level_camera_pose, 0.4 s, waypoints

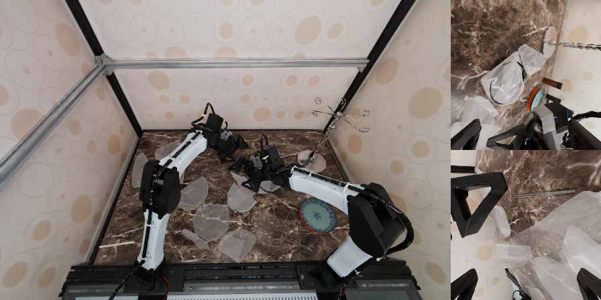R 56 664 404, -73 63 28, 57 78 -27, 99. L 72 629 499, 79 61 8, 61 -79 9, 96. Camera 795, 1 77 64, 100 -1 0
R514666351427563528557578473099 L518657375579561508561421509096

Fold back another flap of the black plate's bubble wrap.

R507676349428561533554579472099 L518657375579561508560421509096
